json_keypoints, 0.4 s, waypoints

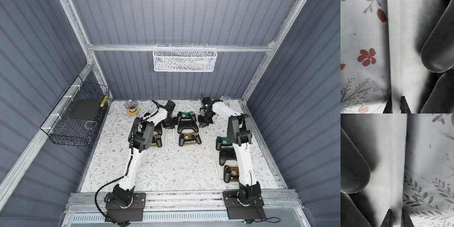R 466 -159 16, 0 22 -97, 3 -97 -22, 11. L 456 46 16, 11 -32 -94, 3 -95 32, 10. Camera -118 78 867, 64 -1 -77, -2 -100 0
{"right": {"points": [465.7, -185.5, 132.6, 465.4, -143.8, 19.0, 466.4, -173.9, 12.2]}, "left": {"points": [442.8, 83.5, 129.3, 456.8, 31.6, 20.9, 456.1, 59.6, 11.5]}}

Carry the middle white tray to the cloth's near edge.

{"right": {"points": [463.6, -184.5, 152.7, 460.9, -149.9, 37.4, 461.4, -169.4, 33.2]}, "left": {"points": [441.6, 82.7, 152.5, 453.9, 37.1, 41.7, 453.3, 56.2, 35.6]}}
